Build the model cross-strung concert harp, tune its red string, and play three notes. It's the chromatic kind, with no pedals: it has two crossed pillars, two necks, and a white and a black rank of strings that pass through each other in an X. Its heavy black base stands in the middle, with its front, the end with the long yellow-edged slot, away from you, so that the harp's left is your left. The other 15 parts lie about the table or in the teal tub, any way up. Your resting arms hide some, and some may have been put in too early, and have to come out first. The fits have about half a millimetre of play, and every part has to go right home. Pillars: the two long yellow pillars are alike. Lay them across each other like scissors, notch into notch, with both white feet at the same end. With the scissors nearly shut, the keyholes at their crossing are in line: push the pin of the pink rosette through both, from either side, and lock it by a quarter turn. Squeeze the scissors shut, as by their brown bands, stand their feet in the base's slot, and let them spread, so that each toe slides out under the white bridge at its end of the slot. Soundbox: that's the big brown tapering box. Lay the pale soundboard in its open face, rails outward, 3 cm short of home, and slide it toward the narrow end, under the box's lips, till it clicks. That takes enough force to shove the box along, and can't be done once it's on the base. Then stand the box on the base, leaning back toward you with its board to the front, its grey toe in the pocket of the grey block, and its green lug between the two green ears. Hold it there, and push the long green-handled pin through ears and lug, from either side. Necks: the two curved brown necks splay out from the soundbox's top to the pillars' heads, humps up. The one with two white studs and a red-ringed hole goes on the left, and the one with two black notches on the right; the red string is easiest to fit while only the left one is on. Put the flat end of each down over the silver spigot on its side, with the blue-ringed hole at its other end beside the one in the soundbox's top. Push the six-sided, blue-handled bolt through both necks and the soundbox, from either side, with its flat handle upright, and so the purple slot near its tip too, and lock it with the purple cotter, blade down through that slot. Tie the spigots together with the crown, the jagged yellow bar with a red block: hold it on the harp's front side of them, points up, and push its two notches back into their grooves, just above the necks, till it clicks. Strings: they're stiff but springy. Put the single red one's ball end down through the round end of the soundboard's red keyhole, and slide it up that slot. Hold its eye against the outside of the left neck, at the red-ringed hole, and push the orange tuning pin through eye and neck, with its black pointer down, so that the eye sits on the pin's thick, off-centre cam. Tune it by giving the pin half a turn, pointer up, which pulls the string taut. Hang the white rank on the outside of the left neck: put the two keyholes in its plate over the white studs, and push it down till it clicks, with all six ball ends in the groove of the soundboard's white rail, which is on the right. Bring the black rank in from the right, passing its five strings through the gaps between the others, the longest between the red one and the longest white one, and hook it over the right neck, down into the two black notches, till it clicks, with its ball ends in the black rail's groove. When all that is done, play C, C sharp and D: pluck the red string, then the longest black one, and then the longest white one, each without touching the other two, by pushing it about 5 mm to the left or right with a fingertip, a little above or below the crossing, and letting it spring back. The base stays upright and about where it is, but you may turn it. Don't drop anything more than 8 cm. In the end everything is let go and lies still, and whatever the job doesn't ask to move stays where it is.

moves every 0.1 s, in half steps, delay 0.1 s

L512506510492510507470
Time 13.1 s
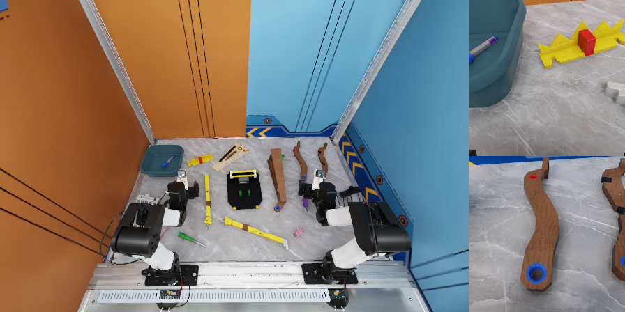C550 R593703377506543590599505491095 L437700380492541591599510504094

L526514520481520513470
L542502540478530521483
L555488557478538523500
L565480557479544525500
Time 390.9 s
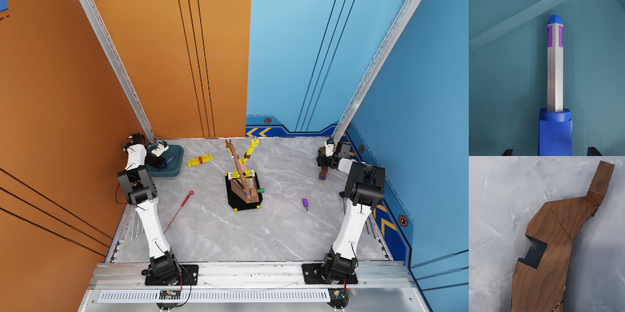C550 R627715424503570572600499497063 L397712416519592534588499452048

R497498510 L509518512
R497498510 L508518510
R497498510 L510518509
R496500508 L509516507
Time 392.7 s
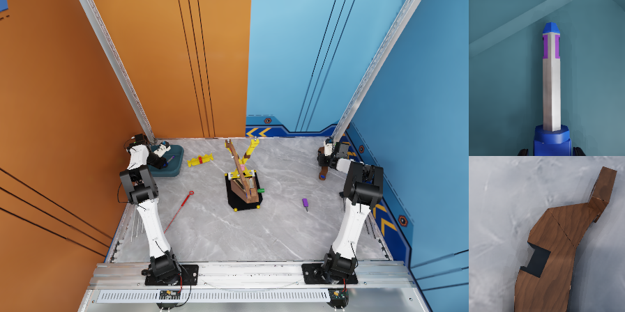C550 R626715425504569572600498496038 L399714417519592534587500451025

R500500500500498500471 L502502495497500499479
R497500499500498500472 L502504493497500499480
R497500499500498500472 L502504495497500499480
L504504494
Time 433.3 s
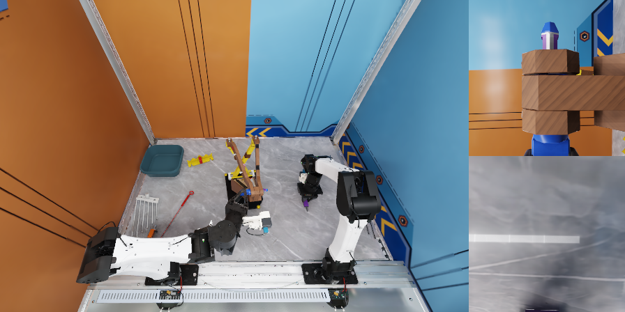C550 R586715358501599483600499500019 L509645333534502594497600499021

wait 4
R498476494496500501490
R498452488494500502490
R485432501501496508490
R473420514510494516490
R454418525522488526490
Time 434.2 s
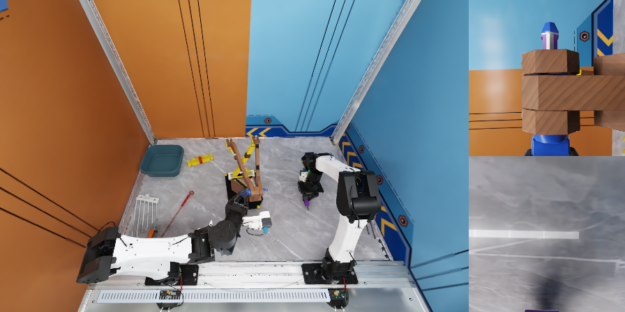C550 R586711358500598481600500501019 L509645333534502594497600499021

R436414530529484534490
R424412532534480541490
R419410536537476542490
R419408534539474543490
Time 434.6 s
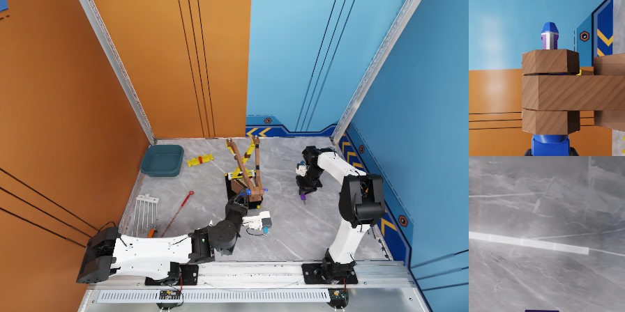C550 R579703362489599490599512508019 L509645333534502594497600499021

R419402536542474544490
R417396536544472544490
R417390536546472545490
R418386532548470544490
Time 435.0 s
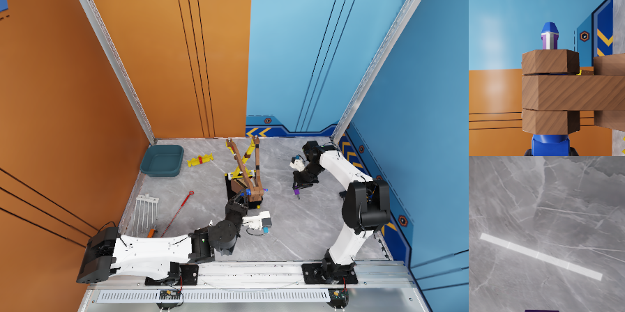C550 R570693364473596500594527522019 L509645333534502594497600499021

R420384525550470544490
R421378522550470544490
R421372518552468543490
R423368515552466543490
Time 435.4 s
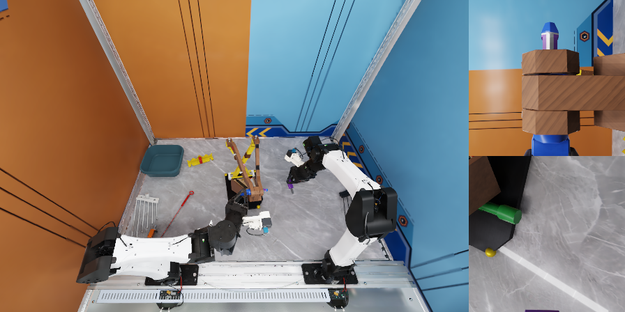C550 R561682366457590510585536539019 L509645333534502594497600499021

R424366508554466544490
R428364501554466544490
R430362494554464544490
R429364487552462543490
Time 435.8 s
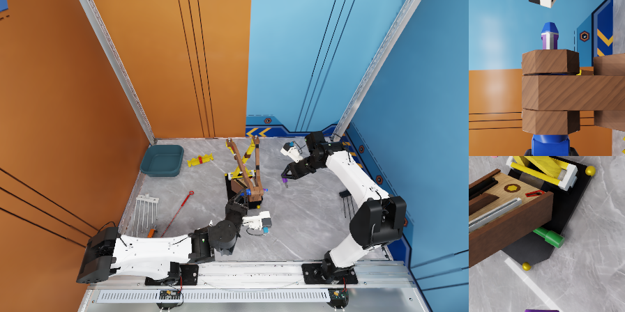C550 R552670366442579517572541556019 L509645333534502594497600499021

R429366481552460543490
R431370474551460545490
R435372466551458545490
R438374459551458545490
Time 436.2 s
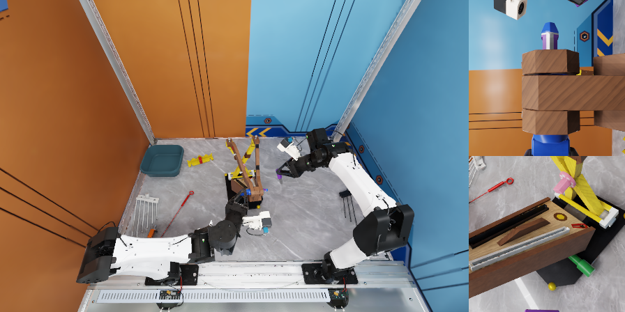C550 R544659363428567518556541572019 L509645333534502594497600499021

R442378451549456546490
R446380445549456546490
R452384439548456544490
R456388433546456545490
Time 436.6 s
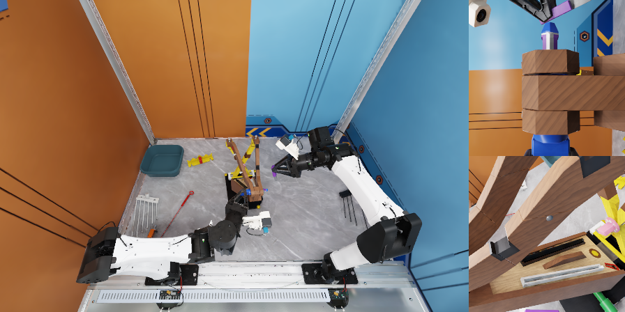C550 R537647358415551514536535586019 L509645333534502594497600499021

R461394429545456543490
R466396425544456544490
R471398421544456544490
R477402419544458544490
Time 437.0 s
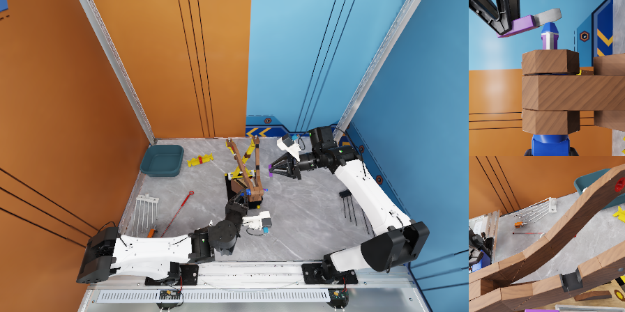C550 R532637350407536505515525596019 L509645333534502594497600499021

R483408417543460542490
R489418428539464537490
R492426437538468533490
R495454451531476527490
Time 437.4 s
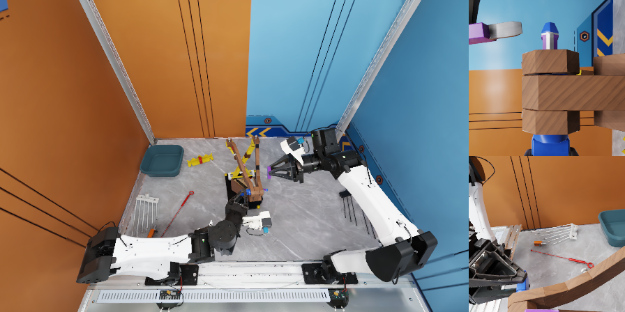C550 R529628342403523495498513599019 L509645333534502594497600499021

R496476461525482521490
R498486467519486517490
R499484475516488513490
R500484477514488514490
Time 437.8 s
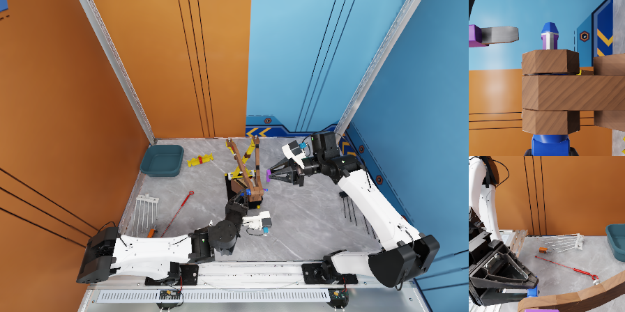C550 R528629339402518491493507599019 L509645333534502594497600499021

R501486474513490512490
R501488474513490512490
R501486474512490510490
R502480476513490512490
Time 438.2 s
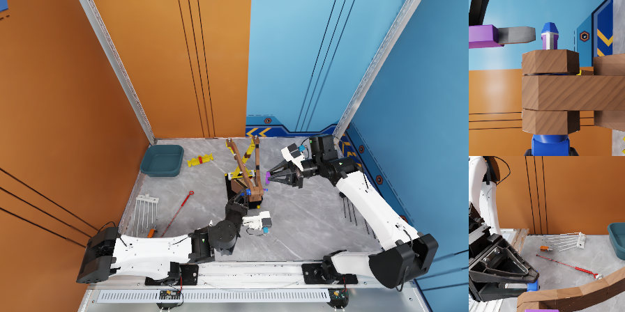C550 R528632339402518491492508599019 L509645333534502594497600499021

R502476476513492512490
R502476476510492511490
R502470476512492510490
R501468478510492511490
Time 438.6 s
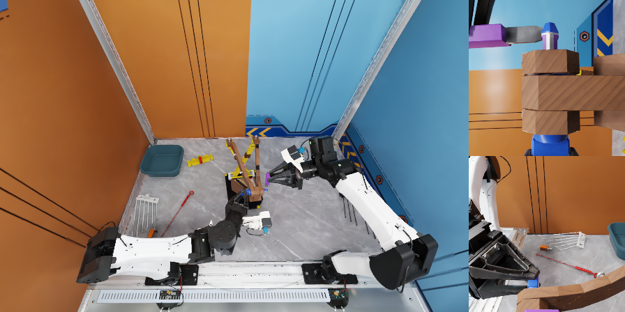C550 R528633339402518490492507599019 L509645333534502594497600499022

R501468478510492511490
R501472480510492509490
R501482485506494506490
R500494494
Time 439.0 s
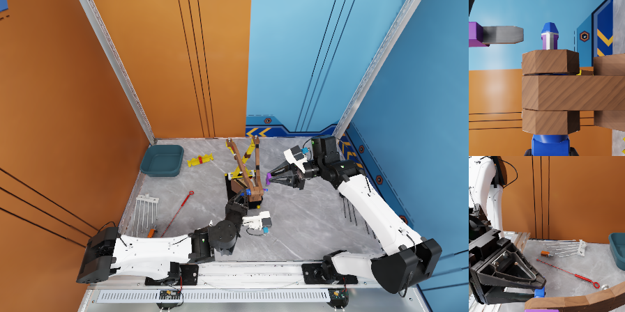C550 R528629336402514488489502599019 L509645333534502594497600499022

hold
hold
hold
hold
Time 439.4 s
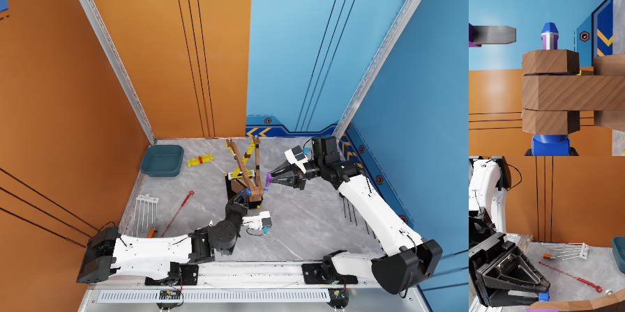C550 R528629336402513487487501599019 L509645333534502594497600499022

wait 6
R494504502
R490508502498502494490
R488510502
R491514503498504494490
